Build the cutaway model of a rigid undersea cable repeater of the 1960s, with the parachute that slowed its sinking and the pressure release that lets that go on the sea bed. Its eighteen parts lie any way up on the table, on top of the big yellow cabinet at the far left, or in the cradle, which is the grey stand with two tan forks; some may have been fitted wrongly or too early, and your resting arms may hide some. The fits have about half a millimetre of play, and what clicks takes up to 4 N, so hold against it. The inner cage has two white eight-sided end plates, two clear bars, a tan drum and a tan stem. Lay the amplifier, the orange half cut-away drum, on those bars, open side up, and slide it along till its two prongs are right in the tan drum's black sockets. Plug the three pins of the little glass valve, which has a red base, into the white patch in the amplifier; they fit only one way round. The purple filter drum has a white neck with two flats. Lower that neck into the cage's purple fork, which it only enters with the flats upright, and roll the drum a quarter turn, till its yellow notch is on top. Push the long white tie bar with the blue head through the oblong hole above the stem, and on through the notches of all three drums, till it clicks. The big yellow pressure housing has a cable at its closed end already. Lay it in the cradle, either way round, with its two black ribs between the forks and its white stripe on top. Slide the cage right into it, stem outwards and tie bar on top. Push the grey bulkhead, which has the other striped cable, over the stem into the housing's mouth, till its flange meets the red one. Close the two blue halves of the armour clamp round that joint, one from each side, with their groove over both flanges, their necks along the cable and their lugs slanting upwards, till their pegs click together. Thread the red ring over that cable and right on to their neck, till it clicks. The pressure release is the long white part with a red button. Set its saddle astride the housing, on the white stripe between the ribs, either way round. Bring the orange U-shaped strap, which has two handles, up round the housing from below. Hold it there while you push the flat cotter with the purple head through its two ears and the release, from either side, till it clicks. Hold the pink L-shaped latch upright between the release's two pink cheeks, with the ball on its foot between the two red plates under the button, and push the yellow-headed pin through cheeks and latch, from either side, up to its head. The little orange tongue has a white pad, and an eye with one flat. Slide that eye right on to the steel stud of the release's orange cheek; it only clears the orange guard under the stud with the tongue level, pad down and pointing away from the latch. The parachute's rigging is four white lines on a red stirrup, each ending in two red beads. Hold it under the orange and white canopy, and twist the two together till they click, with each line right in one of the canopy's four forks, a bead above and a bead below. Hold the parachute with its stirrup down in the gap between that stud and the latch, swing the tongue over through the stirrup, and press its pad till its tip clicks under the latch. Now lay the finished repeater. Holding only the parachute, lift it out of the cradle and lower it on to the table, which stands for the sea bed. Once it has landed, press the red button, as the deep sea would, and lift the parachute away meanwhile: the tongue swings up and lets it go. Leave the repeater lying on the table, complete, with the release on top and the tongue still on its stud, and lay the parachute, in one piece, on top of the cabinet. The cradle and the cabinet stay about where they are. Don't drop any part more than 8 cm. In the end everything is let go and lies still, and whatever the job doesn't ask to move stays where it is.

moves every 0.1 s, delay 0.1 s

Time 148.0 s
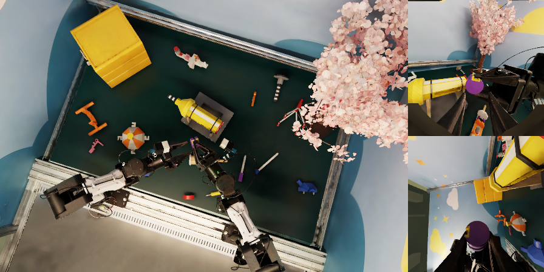C583 R490797287441500581485598489035 L486797283591493541538476411041

R494488518501501480490 L496461499
R495492515500501477490 L496453498
R497503510498501477490 L496461499
R498512507496501476490 L493470495498500506500
R498514506496500476490 L491476492496499511500
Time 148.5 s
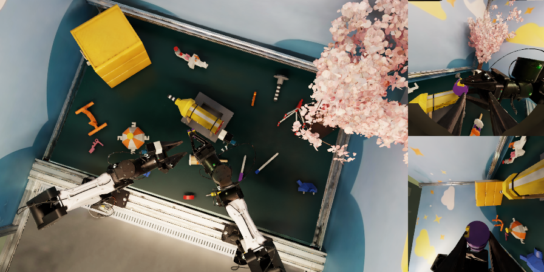C583 R488788293442506582500600493035 L483781281590487541537477410041

R498511504497500478490 L490478490496499512500
R499510504498499476490 L494488490497498517500
R499511504498498473490 L499506491497497524500
R499514504498496471490 L504524492498495530500
R499517504498495470490 L503531494500494532500
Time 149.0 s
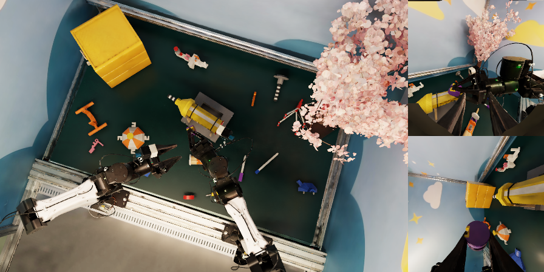C583 R488788296446523581528596491035 L480771276591500540539479411041

R500526503496494469490 L502532495503494531500
R500534503495494468490 L501531498505494530500
R500538503494493468490 L501529498507495529504
R500538502495492468490 L501526497508496528500
R500535501495491469490 L500522497510497527500
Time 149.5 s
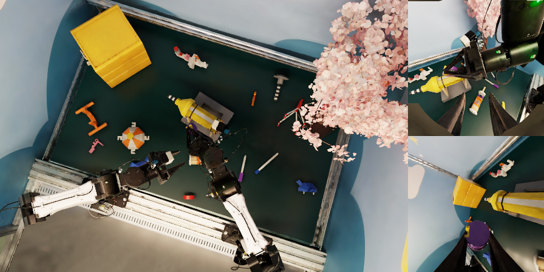C583 R488789298450538578554584494035 L481782272586529542546493411042

R501533500496490469490 L499520496511498526500
R502532499495489470490 L497517497512499526500
R503532498495489470490 L497516496513499525500
R503532497494488470490 L495513497514500524500
R504532495494487471490 L494512496515501524500
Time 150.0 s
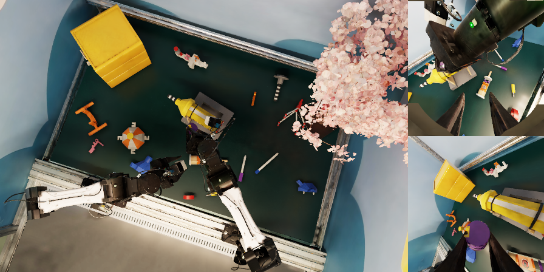C583 R489796298457556571580560500035 L482792268572552545542519411045

R504531494494486471490 L493509497515501524500
R506531493493485471490 L493507497516502524500
R505530492493484472490 L493505497517502523500
R506529492493484472490 L491504498517503523500
R507529490492483473490 L491502498518503523500
